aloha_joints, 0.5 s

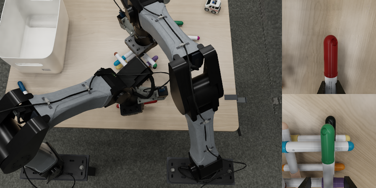R joints 27 123 105 -70 0 -15, 379 -41 74, 3 1 -100, 67 -74 1, 45. L joints -47 95 55 -35 7 33, 208 -26 35, 8 -26 -96, -99 -16 -4, 13. Camera -26 -45 855, 31 1 -95, 3 -100 0
[-0.827, 1.653, 0.957, -0.619, 0.116, 0.568, 0.15, 0.464, 2.153, 1.830, -1.220, 0.007, -0.270, 0.49]

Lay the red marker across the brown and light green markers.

[-0.769, 1.675, 1.314, -0.912, 0.072, 0.419, 0.09, 0.271, 2.207, 2.035, -1.348, -0.030, -0.869, 0.50]
